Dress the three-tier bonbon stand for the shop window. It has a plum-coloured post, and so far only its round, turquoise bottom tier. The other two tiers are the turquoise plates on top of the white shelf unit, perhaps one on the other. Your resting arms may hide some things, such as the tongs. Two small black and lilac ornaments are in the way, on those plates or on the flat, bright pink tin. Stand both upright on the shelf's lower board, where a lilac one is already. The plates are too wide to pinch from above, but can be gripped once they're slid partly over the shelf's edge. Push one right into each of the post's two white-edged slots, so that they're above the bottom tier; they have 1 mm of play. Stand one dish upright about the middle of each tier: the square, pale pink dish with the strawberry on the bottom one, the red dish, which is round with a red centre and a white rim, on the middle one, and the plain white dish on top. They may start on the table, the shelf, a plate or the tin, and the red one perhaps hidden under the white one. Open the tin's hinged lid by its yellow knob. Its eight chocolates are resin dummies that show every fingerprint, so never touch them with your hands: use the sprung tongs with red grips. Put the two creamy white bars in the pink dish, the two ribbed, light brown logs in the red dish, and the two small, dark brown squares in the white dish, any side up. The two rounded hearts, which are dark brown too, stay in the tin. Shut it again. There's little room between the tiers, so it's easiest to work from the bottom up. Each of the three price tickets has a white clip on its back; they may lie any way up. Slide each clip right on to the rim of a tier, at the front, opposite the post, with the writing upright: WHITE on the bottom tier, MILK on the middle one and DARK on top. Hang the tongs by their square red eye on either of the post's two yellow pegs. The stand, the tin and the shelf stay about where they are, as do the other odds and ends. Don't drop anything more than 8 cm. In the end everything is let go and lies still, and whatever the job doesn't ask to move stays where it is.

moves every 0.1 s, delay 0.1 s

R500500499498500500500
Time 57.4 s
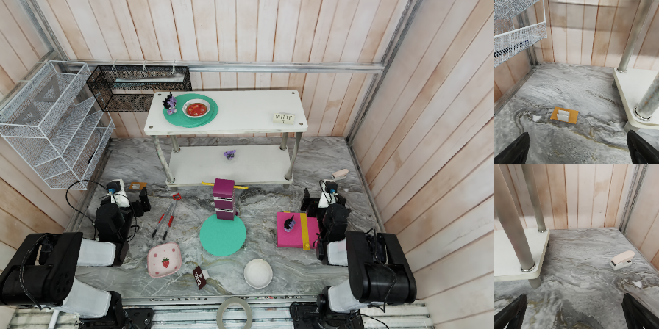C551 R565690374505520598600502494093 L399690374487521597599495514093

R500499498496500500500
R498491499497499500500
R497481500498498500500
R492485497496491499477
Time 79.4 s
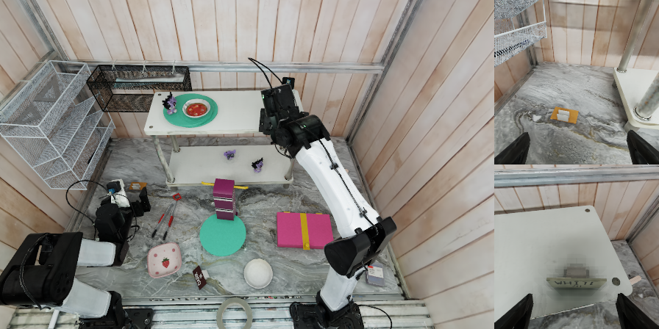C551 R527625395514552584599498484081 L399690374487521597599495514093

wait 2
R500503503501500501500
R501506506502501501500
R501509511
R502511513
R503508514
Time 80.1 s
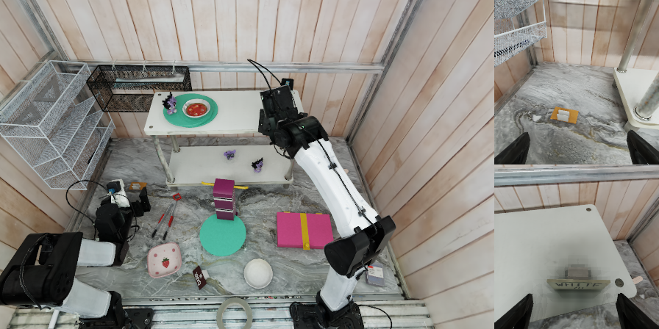C551 R527627396514551585599499484081 L399690374487521597599495514093

R503508512
R503510512
R502511511
R502512511499499500500
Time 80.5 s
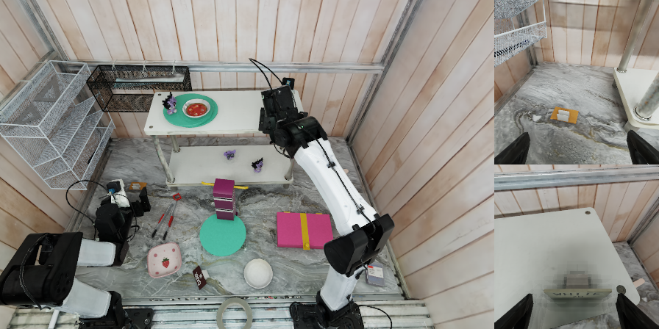C551 R528627398515550585599499483081 L399690374487521597599495514093

R502513512
R501512511
R500510508
R499508506
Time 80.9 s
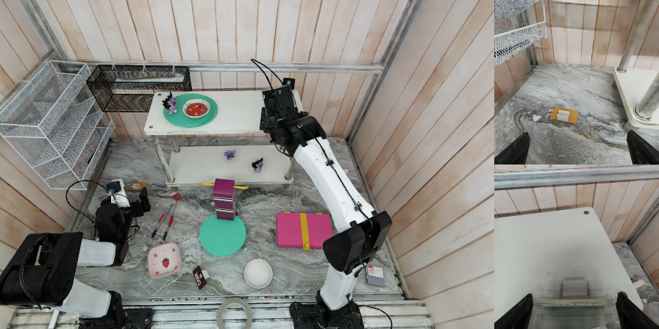C551 R528629400516551585598499482081 L399690374487521597599495514093

R499507505499498501495
R499507504499498501495
R499507504499498500492
R499506504499499500492
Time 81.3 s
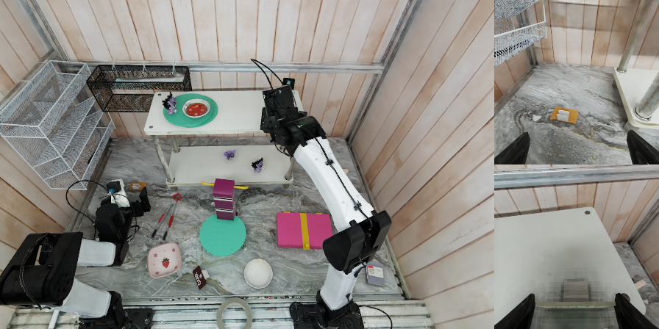C551 R528630401515551585599499483075 L399690374487521597599495514093

R499504502499499500492
R499502502500499500492
R500500500500500500493
hold
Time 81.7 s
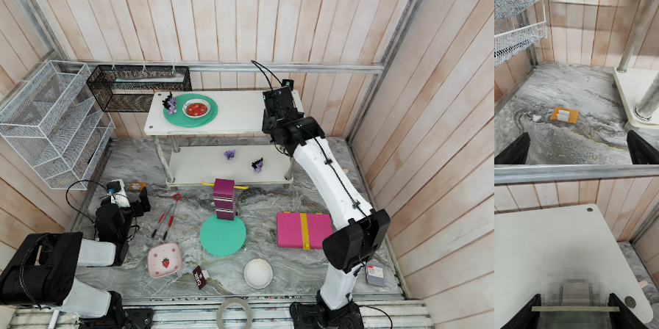C551 R528631402514551585599499484064 L399690374487521597599495514093

hold
hold
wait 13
R502494499
R502489498499500500500
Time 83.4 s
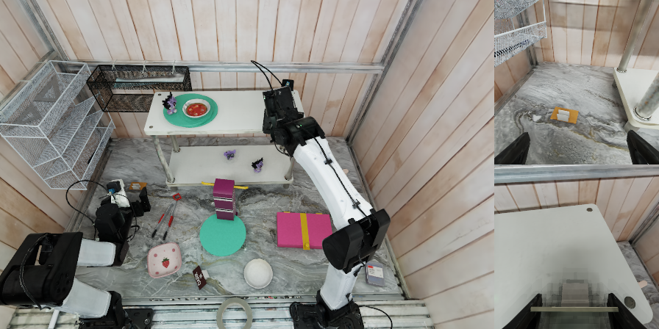C551 R528631401515552584599498484064 L399690374487521597599495514093

R501485492
R500486486500501500500
R501491475501501500500
R502490466502502501500
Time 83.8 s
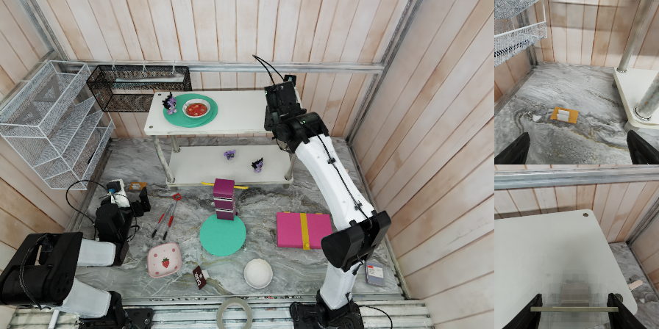C551 R529628399516552584598497483064 L399690374487521597599495514093

R503490458505502503500
R505490456508502505500
R507502462508503505500
R505510470509503506500
